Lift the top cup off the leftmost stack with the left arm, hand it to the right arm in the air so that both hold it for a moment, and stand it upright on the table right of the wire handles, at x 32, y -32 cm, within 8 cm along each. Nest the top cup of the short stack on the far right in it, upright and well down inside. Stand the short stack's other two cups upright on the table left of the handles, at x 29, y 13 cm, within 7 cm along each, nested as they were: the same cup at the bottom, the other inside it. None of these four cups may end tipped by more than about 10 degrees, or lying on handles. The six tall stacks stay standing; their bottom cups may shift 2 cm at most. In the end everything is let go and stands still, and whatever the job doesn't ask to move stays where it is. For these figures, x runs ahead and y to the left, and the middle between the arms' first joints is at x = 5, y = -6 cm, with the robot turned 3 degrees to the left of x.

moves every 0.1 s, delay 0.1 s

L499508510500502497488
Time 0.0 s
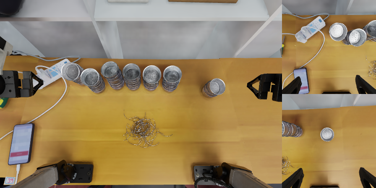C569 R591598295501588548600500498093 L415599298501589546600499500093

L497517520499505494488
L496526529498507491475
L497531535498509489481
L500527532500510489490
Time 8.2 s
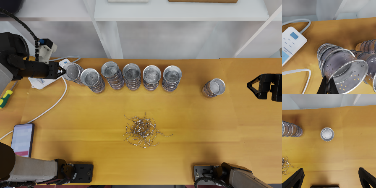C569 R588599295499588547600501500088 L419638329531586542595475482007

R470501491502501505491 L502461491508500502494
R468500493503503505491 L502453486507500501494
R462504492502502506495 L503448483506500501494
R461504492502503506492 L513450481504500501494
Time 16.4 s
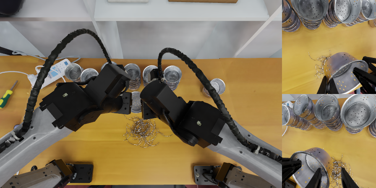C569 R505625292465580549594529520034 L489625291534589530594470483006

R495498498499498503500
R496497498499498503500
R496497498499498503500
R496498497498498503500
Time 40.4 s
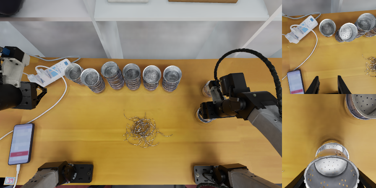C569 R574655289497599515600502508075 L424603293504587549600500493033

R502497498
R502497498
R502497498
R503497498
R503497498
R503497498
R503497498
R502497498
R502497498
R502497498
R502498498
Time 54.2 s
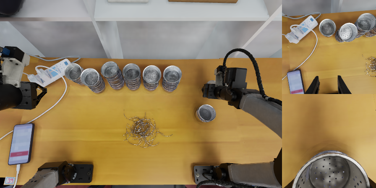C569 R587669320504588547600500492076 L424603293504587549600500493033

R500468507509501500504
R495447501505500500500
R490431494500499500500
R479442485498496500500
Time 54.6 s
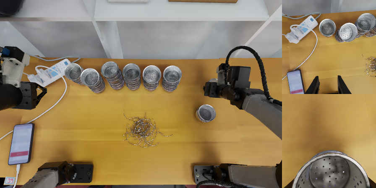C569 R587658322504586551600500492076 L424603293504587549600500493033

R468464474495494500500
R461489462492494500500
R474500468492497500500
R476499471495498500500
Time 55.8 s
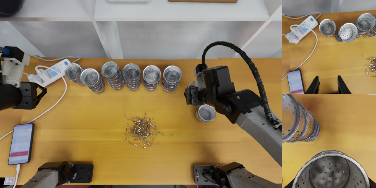C569 R553645306491588548599500517076 L424603293504587549600500493033

R476499481499498499500
R469499479499497498500
R476498483
R477498488500499499500
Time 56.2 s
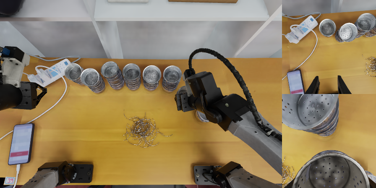C569 R543645301489588546597500524076 L424603293504587549600500493033

R473497491501499499500
R465497491501497499500
R472497492
R474497494501498499500
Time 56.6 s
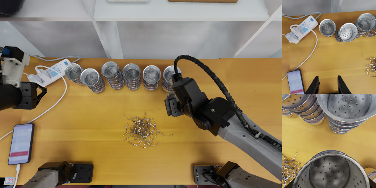C569 R532645297486588545595500530076 L424603293504587549600500493033

R471498495501498499500
R463498495501497499500
R471498495
R473498496502498499500
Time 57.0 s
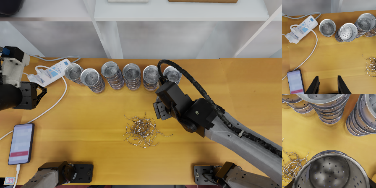C569 R521646295483589543593500536076 L424603293504587549600500493033

R470498496502498499500
R461499496502496499500
R470499497502497500500
R472499497502498500500
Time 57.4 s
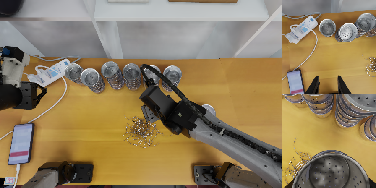C569 R510647293481589542591500542076 L424603293504587549600500493033

R469498497502497500500
R459497496502496500500
R469498496502497500500
R471500495502497499500
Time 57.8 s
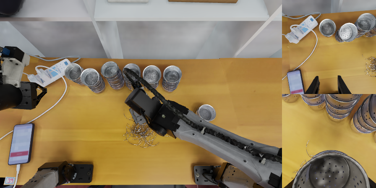C569 R498648292478589541588500547076 L424603293504587549600500493033

R470500496502497499500
R461500496502496499500
R471500495501497499500
R473501494501497498500
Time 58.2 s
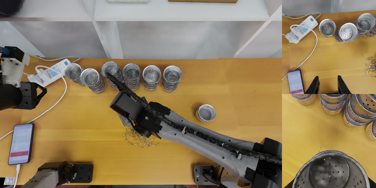C569 R486649291475588540585500553076 L424603293504587549600500493033

R471501494501496498500
R462502493501495498500
R472502493501496498500
R474506492500496498500
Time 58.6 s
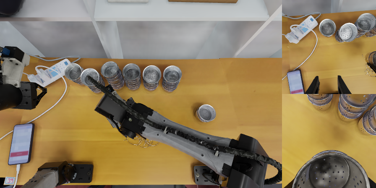C569 R475649289472588539582501558076 L424603293504587549600500493033

R473509493500495497500
R463511493500494498500
R473510492500495498500
R481519491500496497500
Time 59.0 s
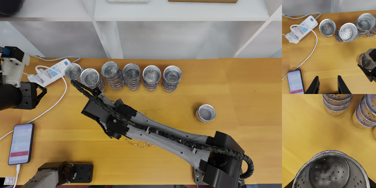C569 R464652288470588538579500561076 L424603293504587549600500493033

R487525493500497497500
R484528495500497498500
R483527496501497499500
R486515497
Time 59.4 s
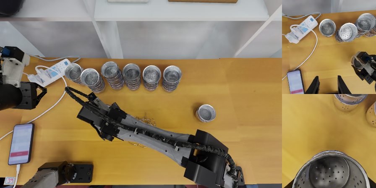C569 R462662287473589536578498563076 L424603293504587549600500493033

R488509499502498502500
R490506500502499503500
R492509500
R495514499
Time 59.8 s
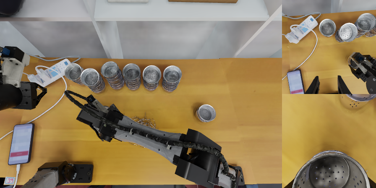C569 R459664287470588537577500564076 L424603293504587549600500493033

R498517497
R500519496
R501519496
R501518496
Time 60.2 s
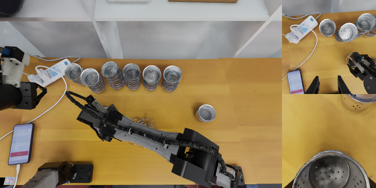C569 R458666287469588537577500564076 L424603293504587549600500493033

R501515496
R501512496
R502510496
R502509496
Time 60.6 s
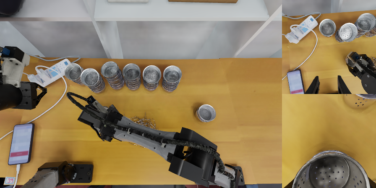C569 R457668288469588537577500564076 L424603293504587549600500493033

R502509495
R503510495
R503510495
R503510495
R503510495
R503510495
R503508496
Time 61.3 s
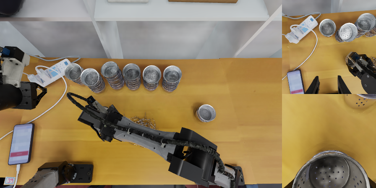C569 R457669287469588537577500564076 L424603293504587549600500493033

R502506497
R502506497
R502506497
R502506497
R502506497
R503506498
R503506498
R503506499
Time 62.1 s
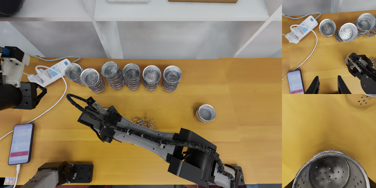C569 R457669287469588537577500564076 L424603293504587549600500493033

R503506499
R503506499
R503506499
R503506499
R503506499
R503505499
R503505499
R503505499499500498517
R503505499499500498517
R503504499499500498512
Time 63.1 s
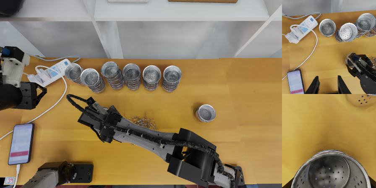C569 R458671287471588537577499564092 L424603293504587549600500493033

R501497499
R500492500
R500492500
R505478494
R510464489
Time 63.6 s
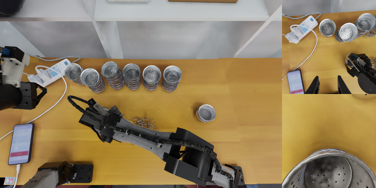C569 R458673286472589536577498564092 L424603293504587549600500493033

R518443483
R523423479
R516428487502501505500
R519423493502502505500
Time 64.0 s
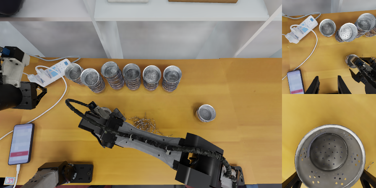C569 R463661280472590535575498566092 L424603293504587549600500493033

R526427495501502503500
R531430495
R529426496501502502500
R519437499502502504500
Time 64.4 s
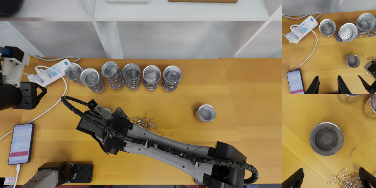C569 R469647277474590534575497566092 L424603293504587549600500493033

R512453501502502505500
R509468502502502504500
R507474503502502503500
R505474504502502504500
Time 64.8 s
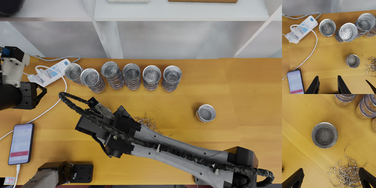C569 R471642276473590534575497566092 L424603293504587549600500493033

R505474504502502504500
R504473505502502505500
R503473505502502505500
R503473505502502505500
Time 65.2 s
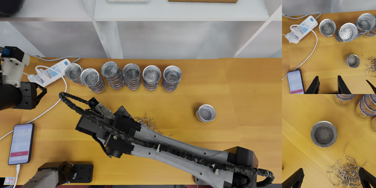C569 R471642276474590534575496566092 L424603293504587549600500493033

R502473504502502505500
R502473504502502505500
R502473504502502505500
R502473504502502506500
R501472504502502506500
R501472505502502506500
R501472505502502506500
R501472504503502506500
R501472504502502506500
R501472504502502506500
R501472505502502506500
R501472504502502506500
R501472505503502506500
R501472505502502506500
R501472505502502506500
R501472505502502506500
R501472504502502506500
R501472504502502506500
R501473504502502506500
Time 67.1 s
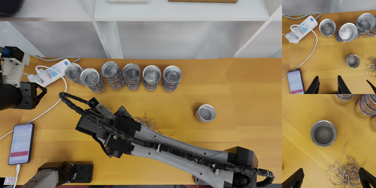C569 R472641276474590534575496566092 L424603293504587549600500493033

R501475504502502505500
R501475504502502505500
R501475504502502505500
R501476503502502505500
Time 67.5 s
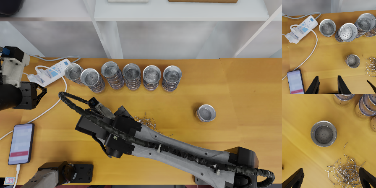C569 R472641276474590534575497566092 L424603293504587549600500493033

R501477504502502505500
R501479503502501505500
R501483503502501504500
R501485503502501503500
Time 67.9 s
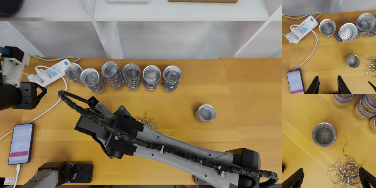C569 R471638276473590535575498566092 L424603293504587549600500493033

R501486503502501503500
R501486503502501503500
R501481505502502504500
R501476506503502505500
R501477506503502505500
R502479506503502505500
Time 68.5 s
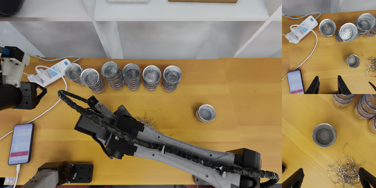C569 R471637276472589535575498566092 L424603293504587549600500493033

R502485504502501504500
R501490503501501502500
R501495502
R501496501
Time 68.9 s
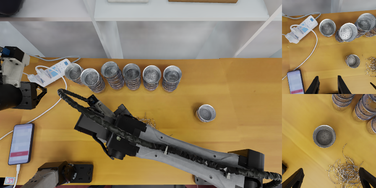C569 R471636277471589536576498565092 L424603293504587549600500493033

R501496502
R501496502
R501496502
R501496501
R501496502
R501496501
R501496502
R501496502
R501496501
R501496501
R501496501
R501496502
R501496502
R501496501
R501496501
R501496501
R501495501
R501495501
R501496501
R501496501
R501497501
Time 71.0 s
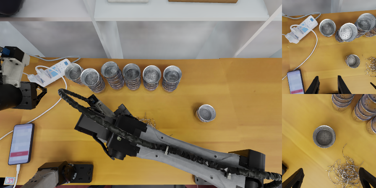C569 R472636277471588536576498565092 L424603293504587549600500493033

R501497501
R501497501
R501497501
R501497501
R501496501
R501496501
R500496501
R500497501
R500498501
R500498501
